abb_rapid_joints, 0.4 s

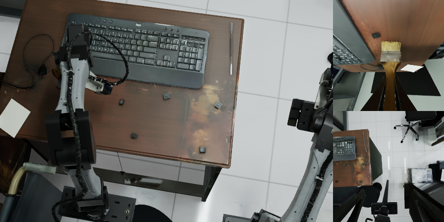R joints -14 78 98 -84 -6 -11, 275 -279 312, 45 -1 -89, -3 -100 -1, 93. L joints 15 102 76 -57 -20 111, 322 374 103, 2 37 -93, -100 8 2, 21. Camera -141 7 1467, 30 5 -95, 17 -99 0
T_ROB_R: MoveAbsJ [-13.8,77.5,97.6,-83.9,-6.0,-10.5], vmax, fine, tool0;
T_ROB_R: g_MoveTo 93.2;
T_ROB_L: MoveAbsJ [14.7,102.1,75.7,-57.2,-20.5,110.5], vmax, fine, tool0;
T_ROB_L: g_MoveTo 20.6;

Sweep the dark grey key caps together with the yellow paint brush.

T_ROB_L: MoveAbsJ [13.5,105.8,80.4,-56.8,-21.4,111.6], vmax, fine, tool0;
T_ROB_L: g_MoveTo 0.0;
